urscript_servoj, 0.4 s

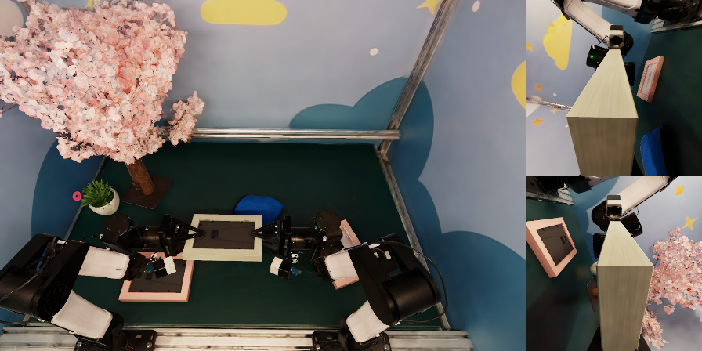R joints 20 90 21 72 -69 -72, 225 -55 186, 2 100 2, 26 -3 96, 19. L joints -12 89 18 83 78 64, 221 92 190, 1 -100 3, -26 -3 -96, 18. Camera -130 -75 868, 64 0 -77, 1 -100 0
servoj([0.3569, 1.5650, 0.3615, 1.2486, -1.1973, -1.2646]) # right
rq_move(202) # right
servoj([-0.2027, 1.5604, 0.3134, 1.4464, 1.3536, 1.1168]) # left
rq_move(205) # left

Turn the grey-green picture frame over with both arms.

servoj([0.3553, 1.5574, 0.3559, 1.1711, -1.2190, -1.5879]) # right
rq_move(101) # right
servoj([-0.2055, 1.5730, 0.3173, 1.3275, 1.3719, 1.4911]) # left
rq_move(255) # left
